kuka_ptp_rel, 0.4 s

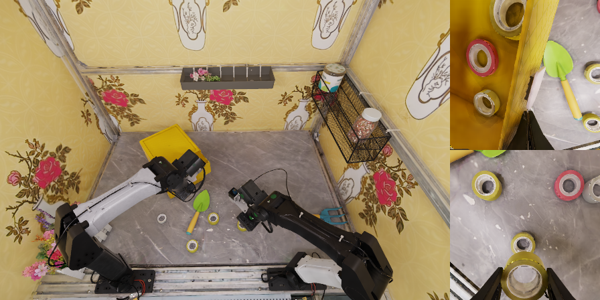R joints 41 69 47 -48 -1 -4, 193 -136 98, 25 24 -94, 71 -71 1, 47. L joints -45 92 85 -67 -19 2, 283 106 184, 41 7 -91, -62 -71 -33, 0. Camera -131 -62 885, 65 0 -76, -1 -100 -2

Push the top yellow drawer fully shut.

R: PTP_REL {A1 -0.22, A2 0.01, A3 0.07, A4 -0.10, A5 -0.03, A6 -0.09}
R: GRIP(42.9)
L: PTP_REL {A1 8.22, A2 2.33, A3 2.22, A4 2.84, A5 2.67, A6 8.33}
